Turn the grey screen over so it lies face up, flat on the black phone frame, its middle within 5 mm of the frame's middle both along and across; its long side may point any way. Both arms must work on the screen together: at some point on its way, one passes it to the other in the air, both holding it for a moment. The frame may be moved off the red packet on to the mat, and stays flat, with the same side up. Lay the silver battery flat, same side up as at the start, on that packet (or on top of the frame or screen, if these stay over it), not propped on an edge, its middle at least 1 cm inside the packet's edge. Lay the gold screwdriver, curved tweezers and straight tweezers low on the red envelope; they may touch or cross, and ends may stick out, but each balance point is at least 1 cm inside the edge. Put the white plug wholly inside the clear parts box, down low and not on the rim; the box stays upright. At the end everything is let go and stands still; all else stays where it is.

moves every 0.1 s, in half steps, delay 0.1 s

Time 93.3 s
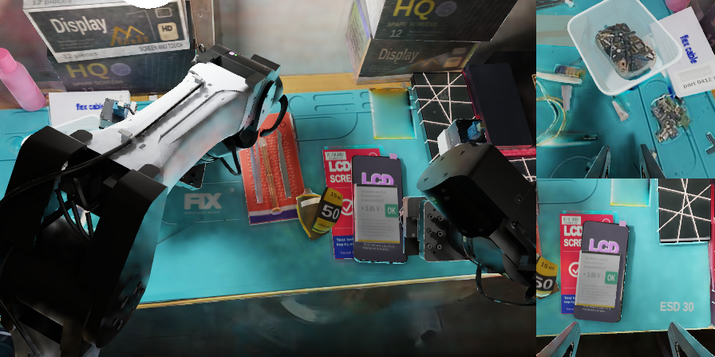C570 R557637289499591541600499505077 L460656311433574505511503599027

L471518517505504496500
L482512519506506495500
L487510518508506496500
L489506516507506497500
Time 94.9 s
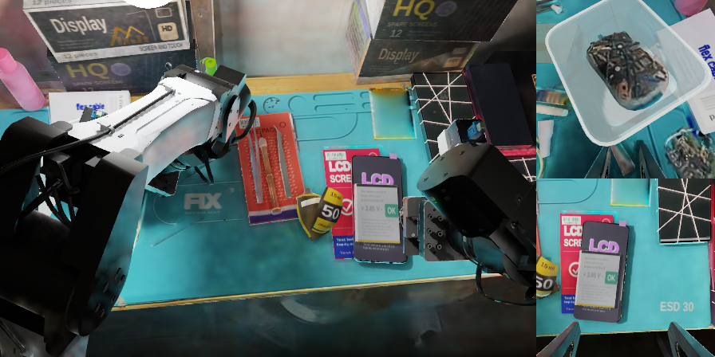C570 R557637289499591541600499505077 L452662313431572508514503599027

L505510503502498490500
L503510502502498490500
L503510502502498490500
L503510502502498490500
L505510503502498490500
L503510502502498490500
L505510503502498490500
L505510503502498490500
L505510503502498490500
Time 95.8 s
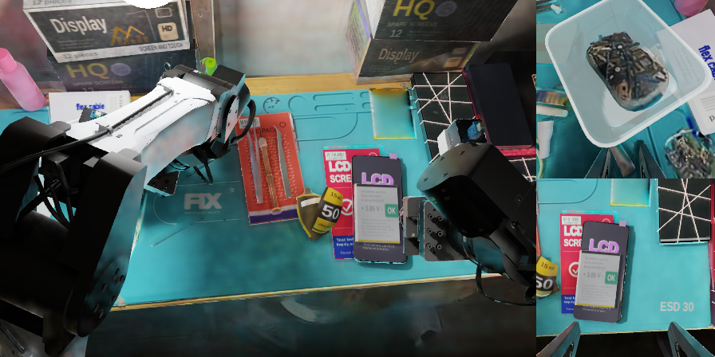C570 R557637289499591541600499505077 L452662313431572508514503599027

L505510503502498490500
L505510503502498490494
L505510503502498490494
L505510503502498490489
L508510506504498491489
L508510506504498491490
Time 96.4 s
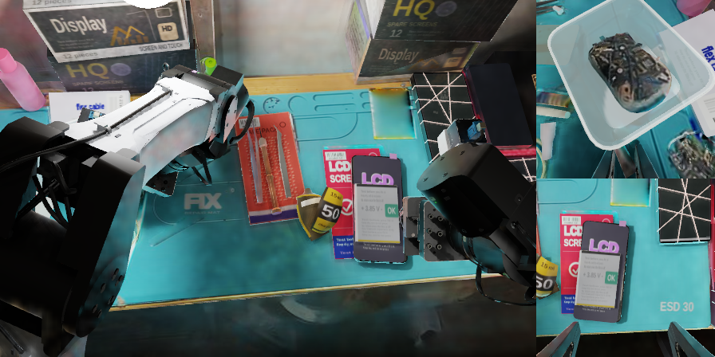C570 R557637289499591541600499505077 L452662312431572507514504599015

L509510508504498491492
L509510508506498492494
L509510508506500492495
L510510510506500492495
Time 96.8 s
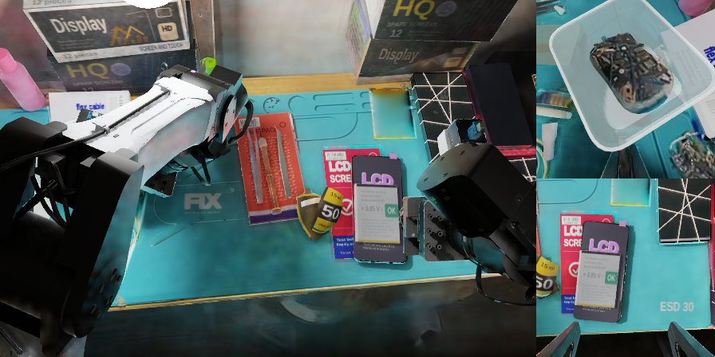C570 R557637289499591541600499505077 L452662312431572507513504599010

L510510510506500492495
L530484506504502491504
L550456505504506491500
L536432508503520485500
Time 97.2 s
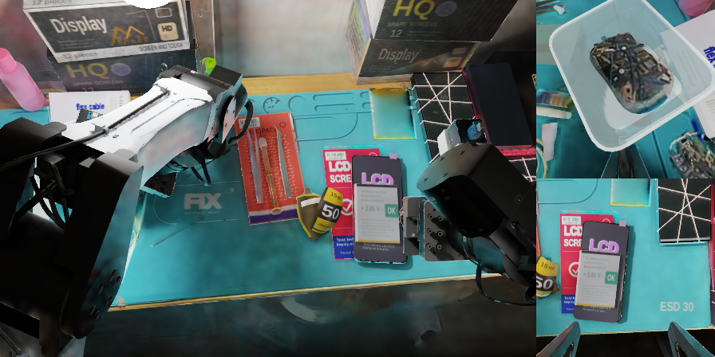C570 R557637289499591541600499505077 L452662312432573507513504599010

L514408507501534484500
L471418507500534486500
L438442513500528490500
L420476520498524492500
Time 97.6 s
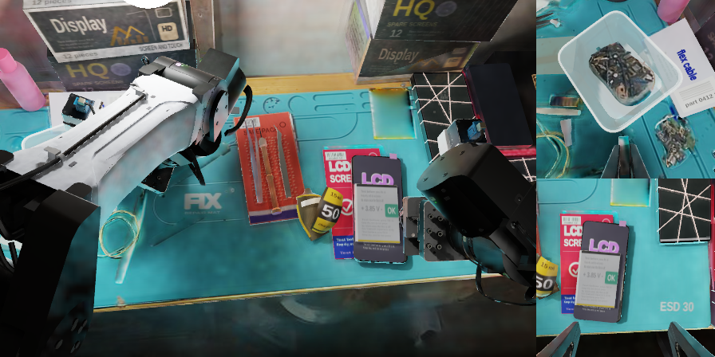C570 R557637289499591541600499505077 L450650312439578516525500597010

L419500519496524492500
L432500524497524491500
L448492530502524490500
L462486534505522489500
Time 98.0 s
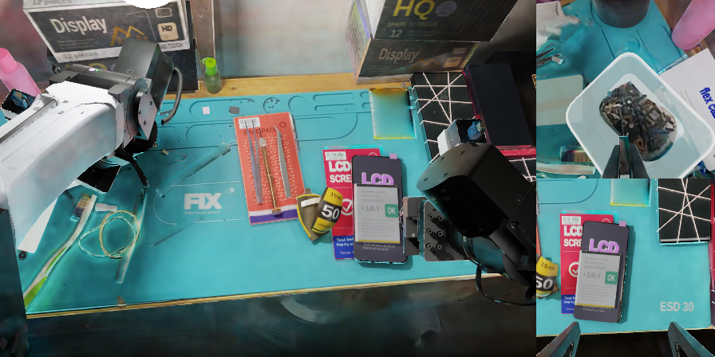C570 R557637289499591541600499505077 L435653312443581514530505595010

L482498526505518489500
L498506523504514488500
L508510520504512488500
L509510518504508488500
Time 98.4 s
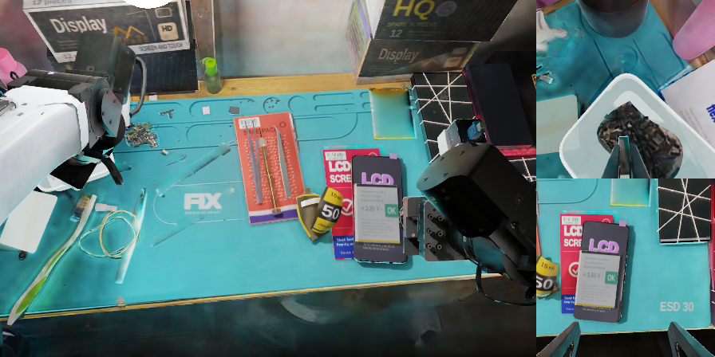C570 R557637289499591541600499505077 L432655313449585515536504593010

L507512515502506490500
L505514511501504491500
L504518508500504493500
L504522508498504492500
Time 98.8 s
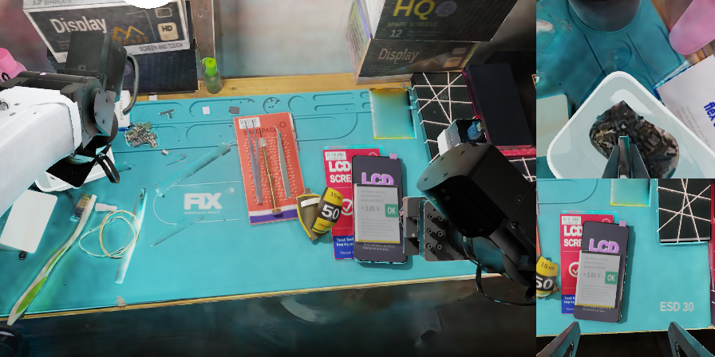C570 R557637289499591541600499505077 L432657314453587516536502593010

L504520508499504494500
L504514508
L504508508
L504504508
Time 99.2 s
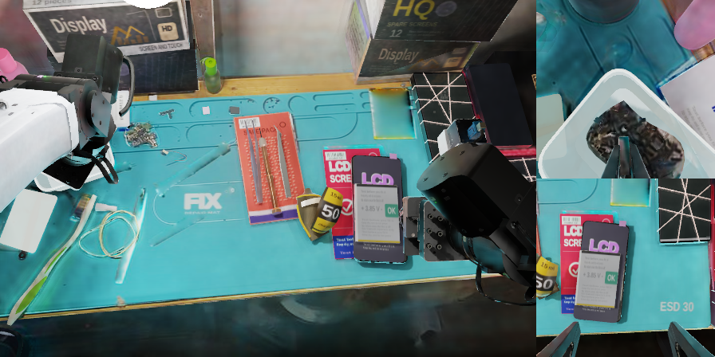C570 R557637289499591541600499505077 L432659314455588516537502593010

L504504508
L503504507
L504504505
L504504505
